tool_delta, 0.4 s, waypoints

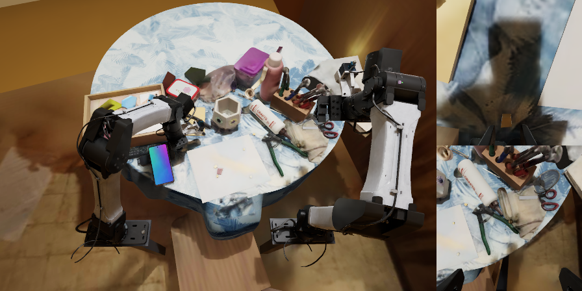R 334 556 405, -3 90 44, 100 2 2, 95. L -151 837 448, -1 100 -2, 45 -1 -89, 25. Camera 857, 1 88 48, 100 -1 0

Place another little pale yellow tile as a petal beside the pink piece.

R500500500 L503498506500500500501
